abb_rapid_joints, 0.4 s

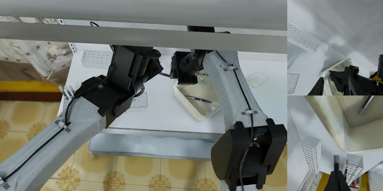R joints 10 133 129 -69 -18 91, 502 -96 128, 22 34 -91, -95 -14 -28, 8. L joints -30 102 88 -18 -10 -58, 472 -13 251, 81 -27 -52, 19 -72 67, 41. Camera 120 -18 711, 46 3 -89, 6 -100 0
T_ROB_R: MoveAbsJ [9.6,133.5,128.8,-68.9,-17.6,90.8], vmax, fine, tool0;
T_ROB_R: g_MoveTo 8.4;
T_ROB_L: MoveAbsJ [-30.4,101.9,87.7,-17.5,-10.0,-57.9], vmax, fine, tool0;
T_ROB_L: g_MoveTo 41.1;

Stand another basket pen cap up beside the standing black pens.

T_ROB_R: MoveAbsJ [9.5,129.3,127.7,-68.3,-17.6,95.3], vmax, fine, tool0;
T_ROB_R: g_MoveTo 1.1;
T_ROB_L: MoveAbsJ [-30.8,101.3,86.0,-17.5,-8.6,-58.2], vmax, fine, tool0;
T_ROB_L: g_MoveTo 41.5;
